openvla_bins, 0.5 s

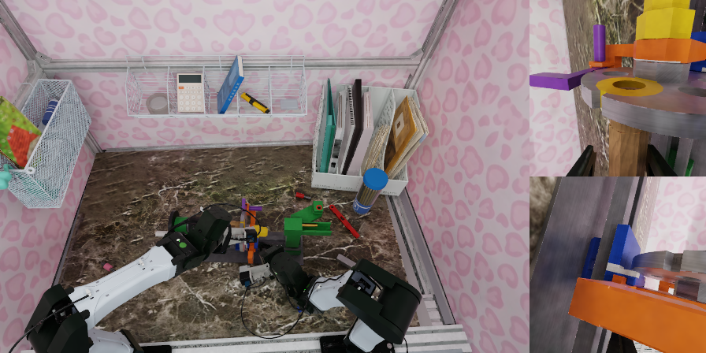R -8 215 961, -48 -41 78, -22 -80 -55, 0. L -116 139 902, 19 -16 97, -1 99 16, 42. Camera 979, 0 -57 -82

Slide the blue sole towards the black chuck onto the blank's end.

128 128 128 128 128 128 0 127 128 128 128 128 128 113
